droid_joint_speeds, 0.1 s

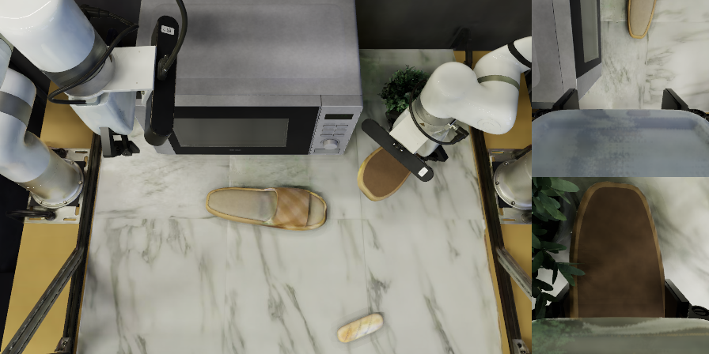R joints -16 -17 -11 1 29 -61, 79 -276 31, 0 -2 -100, -71 -70 2, 76. L joints -4 -46 -46 3 87 -5, -6 269 330, 4 -6 -100, -100 -1 -4, 89. Camera -321 50 972, 33 0 -94, 0 -100 0

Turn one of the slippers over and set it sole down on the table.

[-0.05, -1.01, -0.15, 0.09, 1.15, -0.20, 0.50, -1.39, 0.35, 0.01, 1.35, -0.27, -1.38, 0.00]
